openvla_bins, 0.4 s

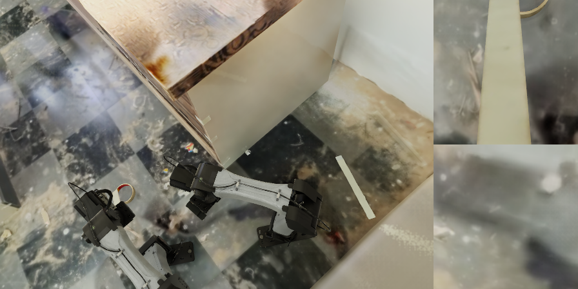R -23 181 969, 2 38 92, 65 -71 28, 91. L -319 245 997, -10 16 98, 74 -65 18, 25. Camera 1107, -20 -43 -88

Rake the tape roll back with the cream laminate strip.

89 123 147 136 104 112 255 92 137 152 138 96 103 0
